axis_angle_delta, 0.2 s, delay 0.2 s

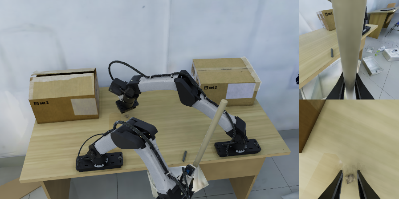R 304 185 28, 40 18 -90, 44 -90 2, 34. L -155 -46 50, 70 -65 -31, -70 -70 -11, 21. Camera -740 186 974, 76 -10 -64, -13 -99 0

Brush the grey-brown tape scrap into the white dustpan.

right position: 0.0 0.0 -0.4; rotation: 0.80 0.50 0.33 0.2; gripper: 1.2
left position: 0.0 0.0 0.0; rotation: -0.81 0.59 -0.02 0.1; gripper: 0.0
